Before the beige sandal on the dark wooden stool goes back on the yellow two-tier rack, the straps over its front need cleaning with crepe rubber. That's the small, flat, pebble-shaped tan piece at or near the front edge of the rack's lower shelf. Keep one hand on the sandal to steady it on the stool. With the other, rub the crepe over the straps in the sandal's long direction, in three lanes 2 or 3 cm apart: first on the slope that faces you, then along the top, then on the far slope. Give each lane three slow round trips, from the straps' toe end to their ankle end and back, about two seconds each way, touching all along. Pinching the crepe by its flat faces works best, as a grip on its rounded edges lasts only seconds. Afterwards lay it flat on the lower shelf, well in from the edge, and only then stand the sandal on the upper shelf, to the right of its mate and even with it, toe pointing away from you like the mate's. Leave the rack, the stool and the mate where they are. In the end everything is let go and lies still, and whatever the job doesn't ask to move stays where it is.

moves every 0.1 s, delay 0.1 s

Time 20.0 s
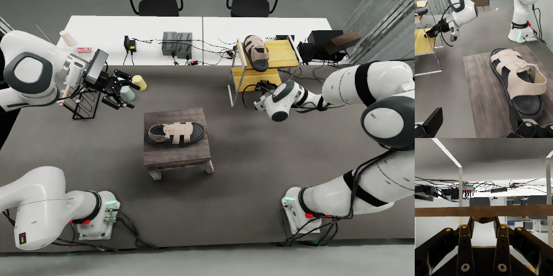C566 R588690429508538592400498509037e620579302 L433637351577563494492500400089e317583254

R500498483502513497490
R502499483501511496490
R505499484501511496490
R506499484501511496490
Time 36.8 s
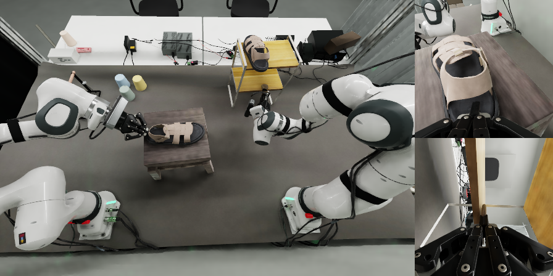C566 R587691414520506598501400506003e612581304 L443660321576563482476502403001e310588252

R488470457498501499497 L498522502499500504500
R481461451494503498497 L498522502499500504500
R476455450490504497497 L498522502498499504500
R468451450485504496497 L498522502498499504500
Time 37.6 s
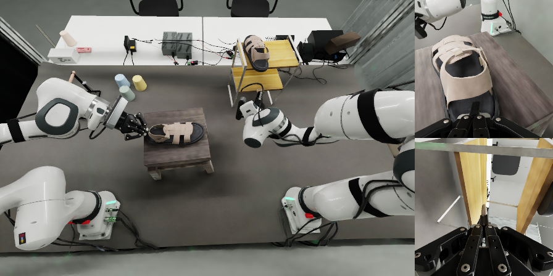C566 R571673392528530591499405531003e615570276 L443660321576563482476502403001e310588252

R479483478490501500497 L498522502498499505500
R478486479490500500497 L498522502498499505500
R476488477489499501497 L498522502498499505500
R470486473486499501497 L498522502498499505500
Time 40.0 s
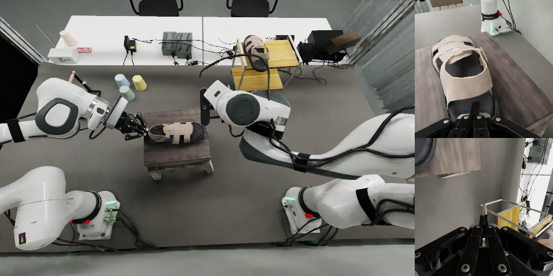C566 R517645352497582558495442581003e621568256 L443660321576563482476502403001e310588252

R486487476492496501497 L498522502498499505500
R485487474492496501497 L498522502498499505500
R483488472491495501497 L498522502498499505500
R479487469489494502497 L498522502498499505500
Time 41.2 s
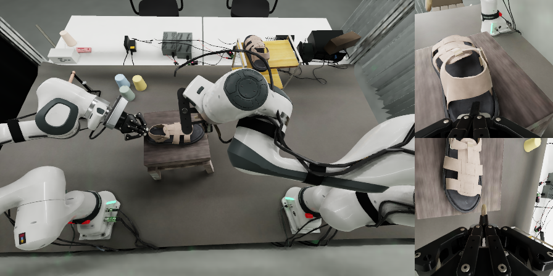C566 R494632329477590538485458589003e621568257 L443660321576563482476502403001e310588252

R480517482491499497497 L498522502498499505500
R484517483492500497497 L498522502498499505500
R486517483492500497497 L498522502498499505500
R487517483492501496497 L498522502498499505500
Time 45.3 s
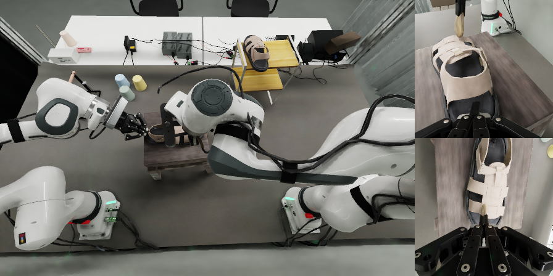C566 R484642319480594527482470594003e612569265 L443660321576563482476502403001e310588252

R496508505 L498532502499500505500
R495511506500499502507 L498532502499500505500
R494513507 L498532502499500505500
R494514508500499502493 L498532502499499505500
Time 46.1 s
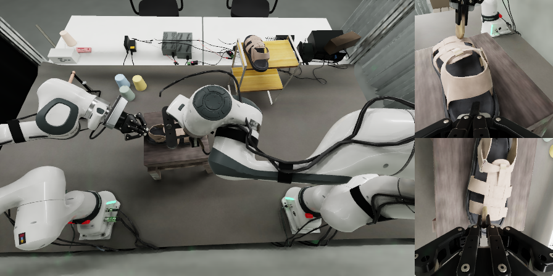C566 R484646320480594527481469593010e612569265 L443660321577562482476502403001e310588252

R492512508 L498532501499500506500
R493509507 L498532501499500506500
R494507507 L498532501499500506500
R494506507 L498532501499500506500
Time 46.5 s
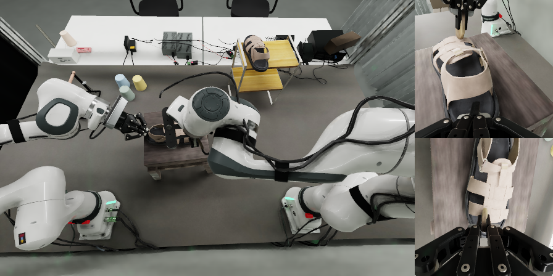C566 R484648320480594527481469593010e611569266 L443660321577562482476502403001e310588252

R494505507 L498532501499500506500
R494506506 L498532501499500506500
R495505505 L498532501499500506500
R496504504 L498532501499500506500
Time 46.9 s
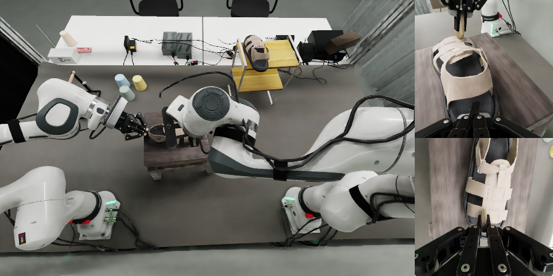C566 R483649321479594527481469593010e611569266 L443660321577562482476502403001e310588252

R498502502 L498532501499500506500
L498532501499500506500
L498532501499500506500
L498532501499500506500
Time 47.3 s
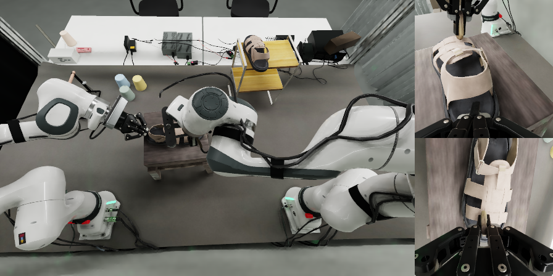C566 R482650322478594527481469593010e610570267 L443660321577562482476502403001e310588252

L498532501499500506500
L498532501499500506500
L498532501499500506500
L498532501499500506500
L498532501499500506500
L498532501499500506500
L498532501499500506500
L498532501499500506500
L498532501499500506500
R500500500500500499490 L498532501499500506500
R500502500500500499490 L498532501499500506500
R500498500498500499490 L498532501499500506500
R500493500496500499500 L498532501499500506500
R500494501489500497500 L498532501499500506500
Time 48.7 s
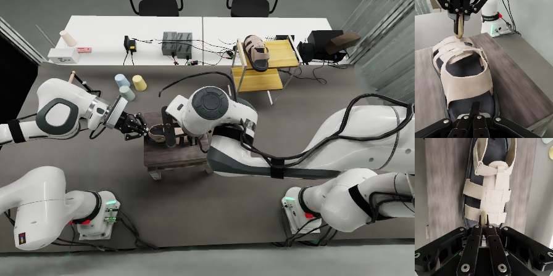C566 R482649322478594527481469593005e610570267 L443660321577562482476502403001e310588252

R500496501482500496500 L498532501499500506500
R498500501477499496496 L498532501499500506500
R493504501476499496496 L498532501499500506500
R491508500479499497496 L498532501499500506500
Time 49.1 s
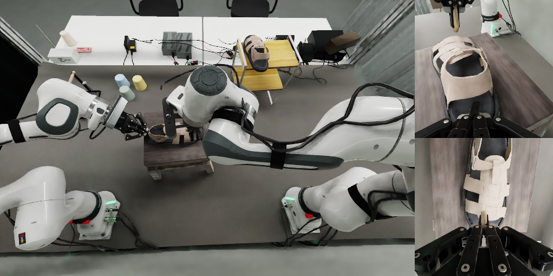C566 R484647323482597515482482597005e608570270 L443660321577562482476502403001e310588252

R489509498482498498496 L498532501499500506500
R489508495487498499496 L498532501499500506500
R491505493491498500496 L498532501499500506500
R494502492493498501496 L498532501499500506500
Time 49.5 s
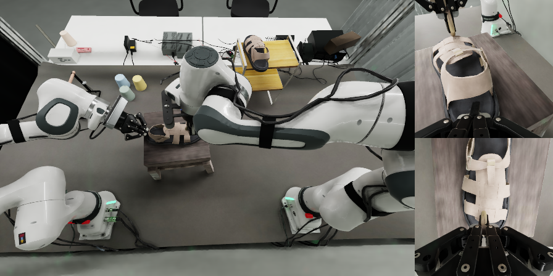C566 R483649325485599503482495598005e604572276 L443660321577562482476502403001e310588252

R496501491494498501496 L498532501499500506500
R497500491495498501496 L498532501499500506500
R498501494496499500496 L498532501499500506500
R498501497 L498532501499500506500
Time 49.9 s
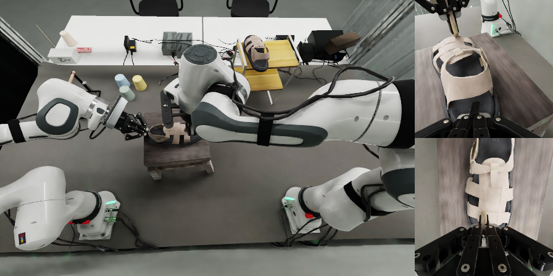C566 R482649323485599499481498598005e603573277 L443660321577562482476502403001e310588252

R498502499 L498532501499500506500
R498502500 L498532501499500506500
L498532501499500506500
L498532501499500506500
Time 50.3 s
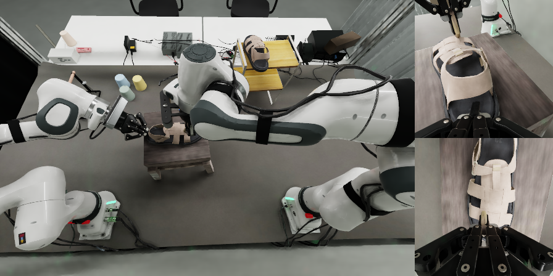C566 R482649323485599497481500598005e603573277 L443660321577562482476502403001e310588252

L498532501499500506500
L498532501499500506500
L498532501499500506500
R500503499 L498532501499500506500
R499507498 L498532501499500506500
R499510498 L498532501499500506500
R499512498 L498532501499500506500
R499510498 L498532501499500506500
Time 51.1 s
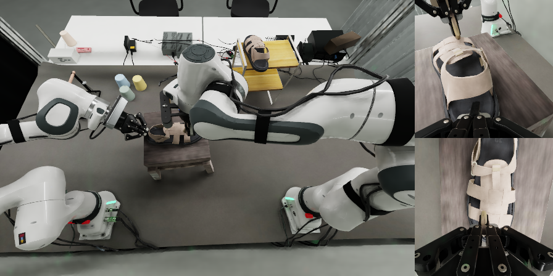C566 R481650323485599496481501598005e602573278 L443660321577562482476502403001e310588252

R499509498 L498532501499500506500
R492507497 L498532501499500506500
R485506495 L498532501499500506500
R480505495 L498532501499500506500
R476505495 L498532501499500506500
R477505498 L498532501499500506500
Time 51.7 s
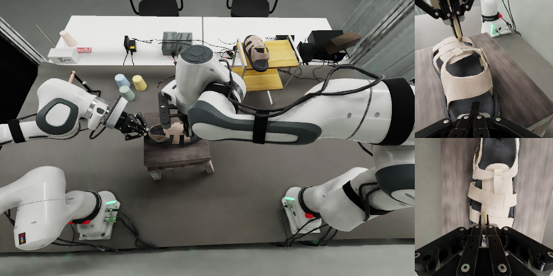C566 R479650322485599495480502598005e601574279 L443660321577562482476502403001e310588252

R479504500 L498532501499500506500
R482504502502502499496 L498532501499500506500
R483503502503502499496 L498532501499500506500
R483503503503502499496 L498532501499500506500
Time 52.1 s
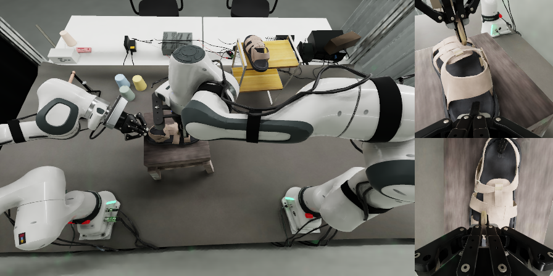C566 R475650321484599494479503598005e598576281 L443660321577562482476502403001e310588252

R483502503503502499496 L498532501499500506500
R482502503503502499496 L498532501499500506500
R481502502503502499496 L498532501499500506500
R480502502503502500496 L498532501499500506500
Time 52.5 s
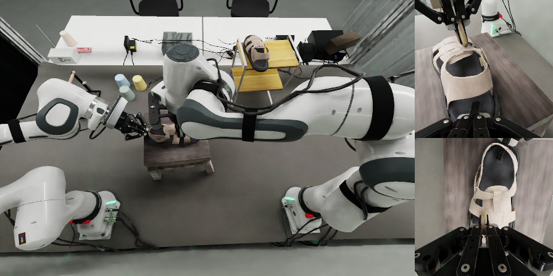C566 R472649321485599494479503598005e596577282 L443660321577562482476502403001e310588252

R479502502503502500496 L498532501499500506500
R480502502503502500496 L498532501499500506500
R480502502503502500496 L498532501499500506500
R479502501503502500496 L498532501499500506500
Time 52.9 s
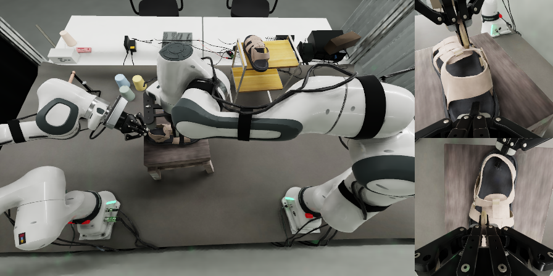C566 R469648320485599494479503598005e593579284 L443660321577562482476502403001e310588252

R479501501503502500496 L498532501499500506500
R480501501503502500496 L498532501499500506500
R481501501503502500496 L498532501499500506500
R489502503503502501496 L498532501499500506500
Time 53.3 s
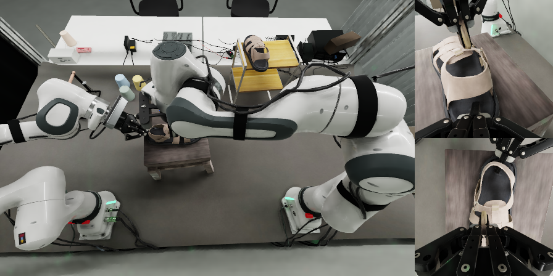C566 R467647320486599494479503598005e591580285 L443660321577562482476502403001e310588252

R496503504503502501496 L498532501499500506500
R502506505503502502496 L498532501499500506500
R508509505503502502496 L498532501499500506500
R512510505503502502496 L498532501499500506500
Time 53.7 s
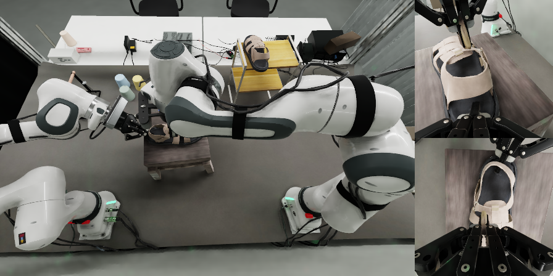C566 R467647320486599494479503598005e591581285 L443660321577562482476502403001e310588252

R516511505503502502496 L498532501499500506500
R520512505503501501496 L498532501499500506500
R524514505503501500496 L498532501499500506500
R527514504503501499496 L498532501499500506500
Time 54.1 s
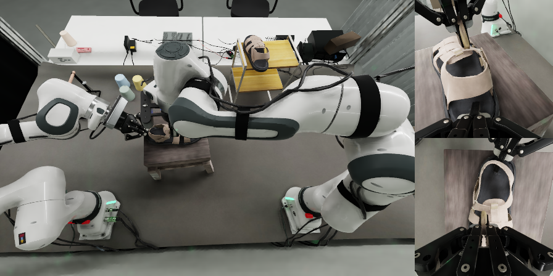C566 R467648320484598494480503598005e593579284 L443660321577562482476502403001e310588252

R529515504503501498496 L498532501499500506500
R533516504503500497496 L498532501499500506500
R532515503503500498496 L498532501499500506500
R529513502 L498532501499500506500
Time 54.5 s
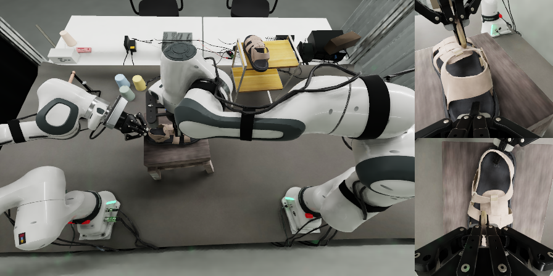C566 R471649321484599495480502598005e595577283 L443660321577562482476502403001e310588252

R528511502 L498532501499500506500
R528510502 L498532501499500506500
R527509502 L498532501499500506500
R524508501 L498532501499500506500
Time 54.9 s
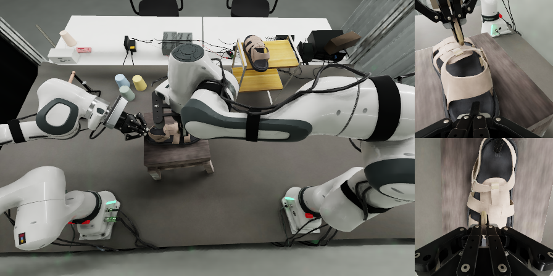C566 R476650322485599495480502598005e598576281 L443660321577562482476502403001e310588252

R522508501 L498532501499500506500
R522508501 L498532501499500506500
R521507501 L498532501499500506500
R523507501 L498532501499500506500
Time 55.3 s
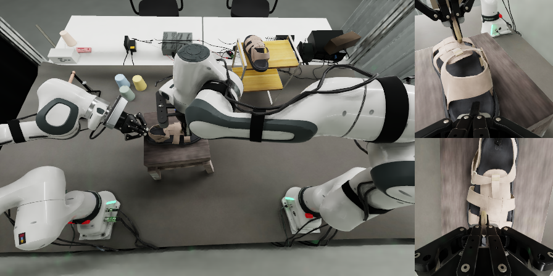C566 R478650323484599495480502598005e600574280 L443660321577562482476502403001e310588252

R524507502 L498532501499500506500
R521507501 L498532501499500506500
R518507501 L498532501499500506500
R515507500 L498532501499500506500
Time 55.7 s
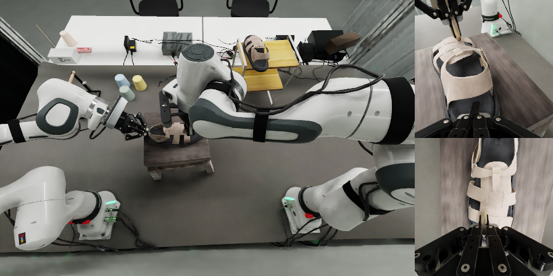C566 R481650323485599495480502598005e602574278 L443660321577562482476502403001e310588252

R514506500 L498532501499500506500
R513506500 L498532501499500506500
R511507499 L498532501499500506500
R508506499 L498532501499500506500
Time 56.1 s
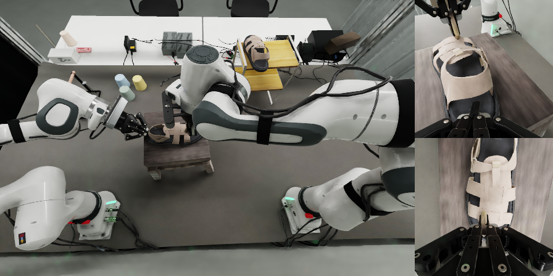C566 R483650323484599497480500598005e604573277 L443660321577562482476502403001e310588252

R504506498 L498532501499500506500
R502505499 L498532501499500506500
R501505499 L498532501499500506500
R501505499 L498532501499500506500
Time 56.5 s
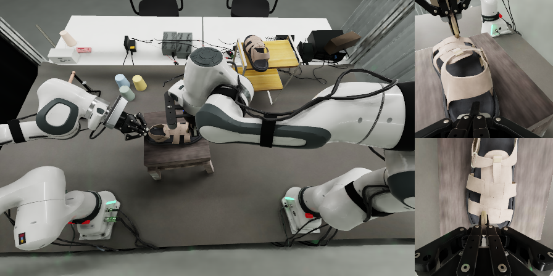C566 R484651323484599498481499598005e605572275 L443660321577562482476502403001e310588252

R501505499 L498532501499500506500
R491506497 L498532501499500506500
R482506494 L498532501499500506500
R476505494 L498532501499500506500
R470504493 L498532501499500506500
R467503493 L498532501499500506500
R464502494 L498532501499500506500
R464503497 L498532501499500506500
R464503499 L498532501499500506500
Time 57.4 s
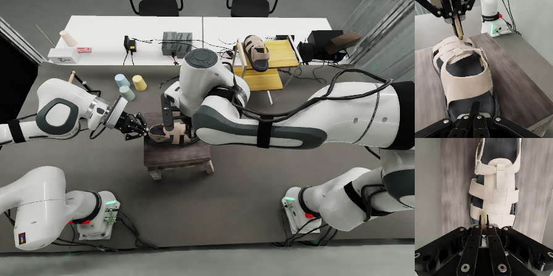C566 R482650322484599498480499598005e603573276 L443660321577562482476502403001e310588252

R463503500 L498532501499500506500
R462503500 L498532501499500506500
R462502500 L498532501499500506500
R462502501 L498532501499500506500
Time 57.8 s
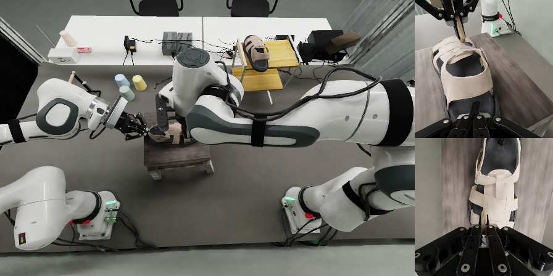C566 R478650321485599497479500598005e600574279 L443660321577562482476502403001e310588252

R463501501 L498532501499500506500
R463500501 L498532501499500506500
R463498502 L498532501499500506500
R463498502 L498532501499500506500
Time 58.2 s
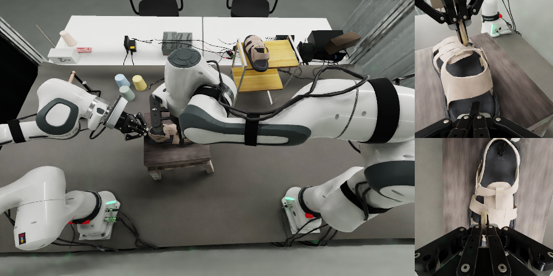C566 R474650320485599497479500598005e597576281 L443660321577562482476502403001e310588252

R461496501 L498532501499500506500
R461496501 L498532501499500506500
R463496501 L498532501499500506500
R466497502 L498532501499500506500
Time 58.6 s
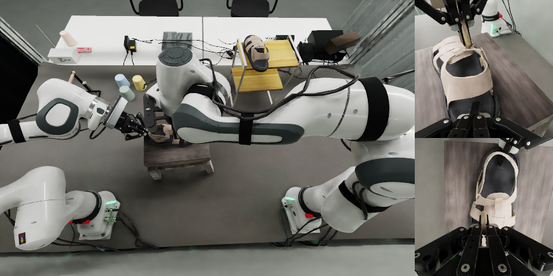C566 R470649319485599497479500598005e594578282 L443660321577562482476502403001e310588252

R477499505 L498532501499500506500
R488501507 L498532501499500506500
R496504508 L498532501499500506500
R502506509 L498532501499500506500
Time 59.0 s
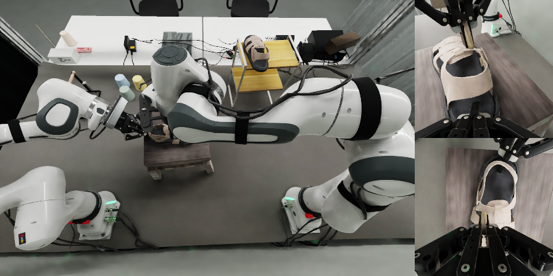C566 R467648319485599496478501598005e592579283 L443660321577562482476502403001e310588252

R506508509 L498532501499500506500
R510510509 L498532501499500506500
R514511509 L498532501499500506500
R518512509 L498532501499500506500
R522513509 L498532501499500506500
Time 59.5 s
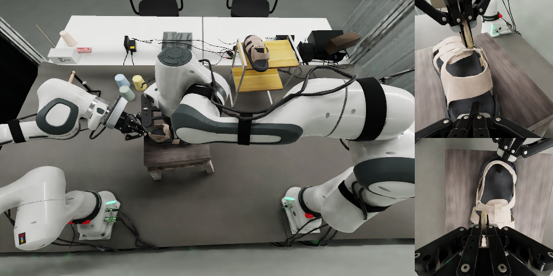C566 R468648319483598496480500598005e594578282 L443660321577562482476502403001e310588252

R524514509500501497496 L498532501499500506500
R521513507 L498532501499500506500
R517511505 L498532501499500506500
R515510503 L498532501499500506500
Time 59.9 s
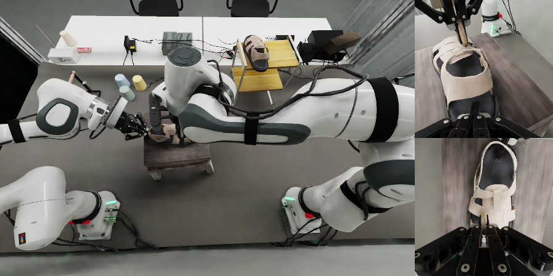C566 R474650321484599497480500598005e598576281 L443660321577562482476502403001e310588252

R515509503 L498532501499500506500
R516509503 L498532501499500506500
R517508504 L498532501499500506500
R518508505 L498532501499500506500
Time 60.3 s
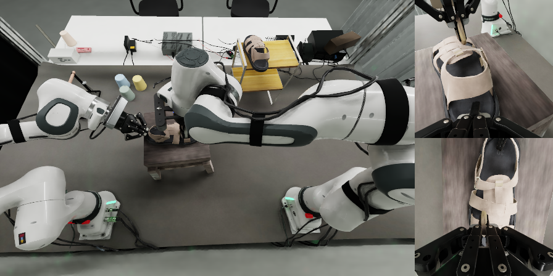C566 R477650321483599497480500598005e600574279 L443660321577562482476502403001e310588252

R518508505 L498532501499500506500
R518508505 L498532501499500506500
R517508504 L498532501499500506500
R506508502 L498532501499500506500
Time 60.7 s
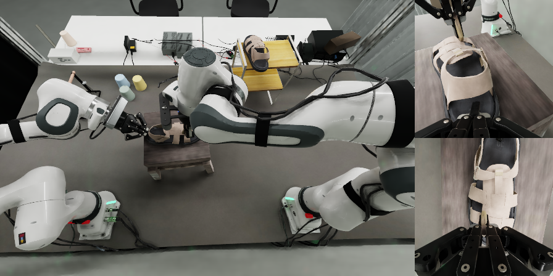C566 R481650322483598497481500598005e603573277 L443660321577562482476502403001e310588252

R494507500 L498532501499500506500
R486505499 L498532501499500506500
R480504498 L498532501499500506500
R476503498 L498532501499500506500
R472502498 L498532501499500506500
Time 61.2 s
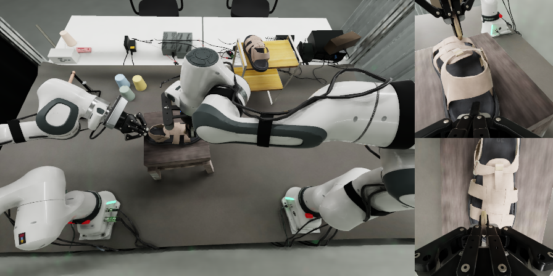C566 R482651322483599497481500598005e604573277 L443660321577562482476502403001e310588252

R468503498 L498532501499500506500
R465503498 L498532501499500506500
R464503499 L498532501499500506500
R463503500 L498532501499500506500
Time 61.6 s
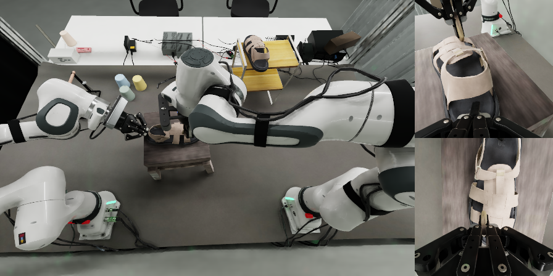C566 R480650321484599497480500598005e602574278 L443660321577562482476502403001e310588252

R463502500 L498532501499500506500
R462502501 L498532501499500506500
R463500500 L498532501499500506500
R462500501 L498532501499500506500
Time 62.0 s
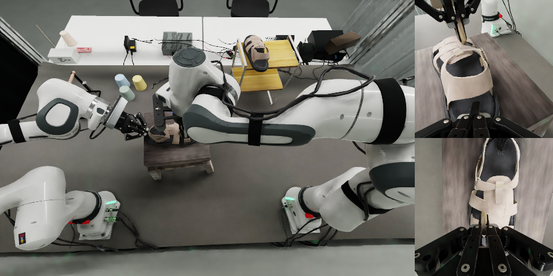C566 R476650321485599497479500598005e599575280 L443660321577562482476502403001e310588252

R463498501 L498532501499500506500
R463498502 L498532501499500506500
R465498502 L498532501499500506500
R467499502 L498532501499500506500
